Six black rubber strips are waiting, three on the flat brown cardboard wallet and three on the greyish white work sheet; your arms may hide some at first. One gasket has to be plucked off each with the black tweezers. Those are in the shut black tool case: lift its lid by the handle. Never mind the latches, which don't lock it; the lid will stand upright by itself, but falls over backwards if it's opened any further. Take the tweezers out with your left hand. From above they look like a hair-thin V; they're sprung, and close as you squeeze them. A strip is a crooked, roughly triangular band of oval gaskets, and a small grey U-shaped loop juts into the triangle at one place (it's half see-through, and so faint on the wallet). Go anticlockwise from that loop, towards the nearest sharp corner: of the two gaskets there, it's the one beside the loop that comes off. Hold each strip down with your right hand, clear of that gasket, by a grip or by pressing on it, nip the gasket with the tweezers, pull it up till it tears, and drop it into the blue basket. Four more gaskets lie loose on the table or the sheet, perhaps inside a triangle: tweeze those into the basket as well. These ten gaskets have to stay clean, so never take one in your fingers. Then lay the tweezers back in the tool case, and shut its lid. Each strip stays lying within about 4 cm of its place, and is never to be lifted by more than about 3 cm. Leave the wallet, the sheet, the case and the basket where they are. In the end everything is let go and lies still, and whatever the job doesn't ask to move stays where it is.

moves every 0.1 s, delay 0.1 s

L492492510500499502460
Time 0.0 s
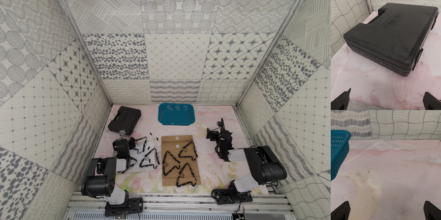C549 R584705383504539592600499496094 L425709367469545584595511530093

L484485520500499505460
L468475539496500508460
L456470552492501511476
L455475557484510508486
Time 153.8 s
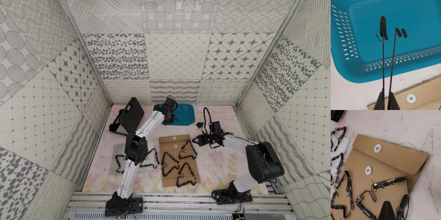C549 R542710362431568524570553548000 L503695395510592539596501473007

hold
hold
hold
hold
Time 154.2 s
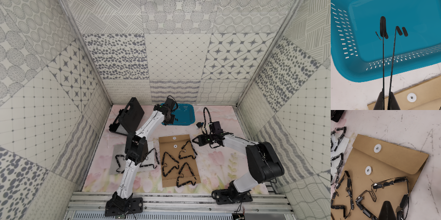C549 R542710362431568524570553548000 L503696395510592538596501472007

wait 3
L500499492504496499500
L500499484508493498500
L497503471511489496500
L496492470517486492500
L498484486518487491500
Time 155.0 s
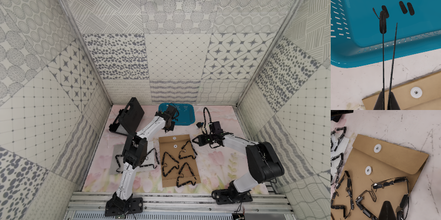C549 R542710362431568524570553548000 L502707383504593537597505477007

L500485501515489492500
L501489512511492494500
L498497508506494496500
L497497503504496498500
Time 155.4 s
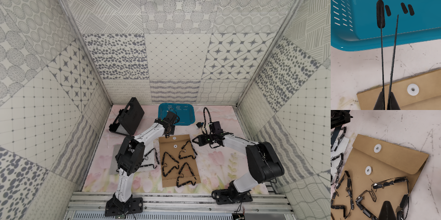C549 R542710362431568524570553548000 L502705382506588546599502483007

L497497502503496498500
L496497500502497499500
L496497500502497499500
L496497499501497499500
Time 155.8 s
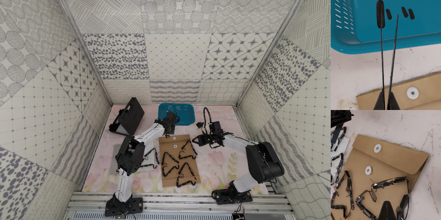C549 R542710362431568524570553548000 L502705383506588548599502484007

L496497499501497499500
L497496499
L498495500
L499493500
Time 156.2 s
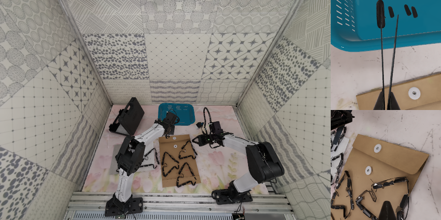C549 R542710362431568524570553548000 L501706383505588547599502486007

L499492501
L500493501
L500494501
L500496501
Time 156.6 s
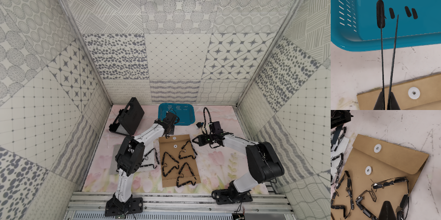C549 R542710362431568524570553548000 L501705383505587548599501487007

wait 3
L500505500499501501500
L500510499
L500513499498501502500
L500516498497501502500
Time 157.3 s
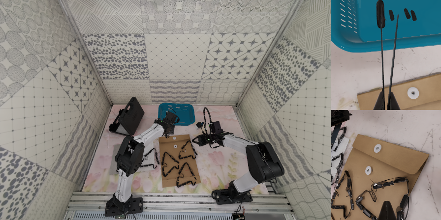C549 R542710362431568524570553548000 L501705383505587549599501487007

L499515499497500502500
L499515499497500502500
L499514499497500502500
L500515499497501502500
L500515499497501502500
L500514498497501502500
L500513499497501502500
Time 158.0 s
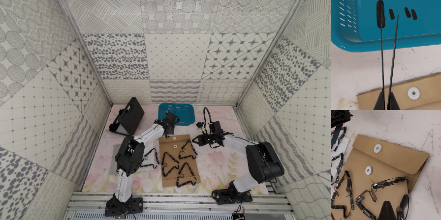C549 R542710362431568524570553548000 L501706383505588548599502487007

L500509499
L500504499
hold
hold
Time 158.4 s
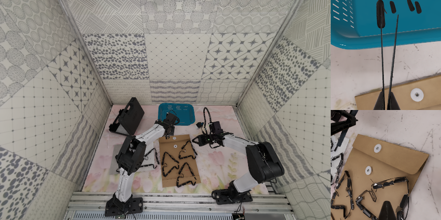C549 R542710362431568524570553548000 L501709382504589546599503487007

hold
hold
hold
L500498500
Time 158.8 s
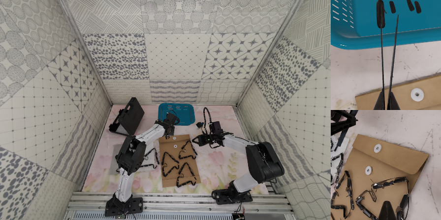C549 R542710362431568524570553548000 L501709382504589546599503486007

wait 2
L501498500
L501498500
L501498500
L501498501
L501498501
L499500498499500500500
L497502495498500501500
L496503493497500502500
L495504491496500502500
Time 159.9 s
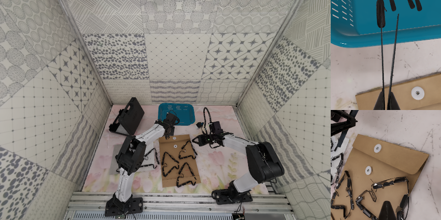C549 R542710362431568524570553548000 L501709382503589545599504486007

L496503493497500502500
L497502495
L498501497
L498500498
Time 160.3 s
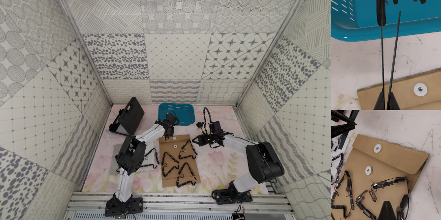C549 R542710362431568524570553548000 L500710380502590543599505486007

L499500499
hold
hold
hold
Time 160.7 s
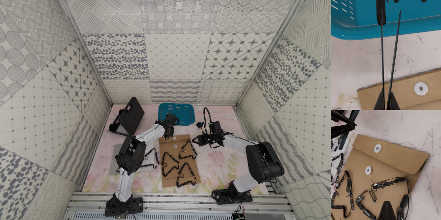C549 R542710362431568524570553548000 L500710380502591542599505486007

L498500498
L498500497499499501500
L497500496
L496500495498499501500
L497500497
L498499498
L499499499
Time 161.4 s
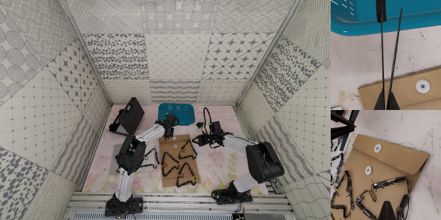C549 R542710362431568524570553548000 L499711379501591541599506485007

L499498499
L499498500
hold
L500498500
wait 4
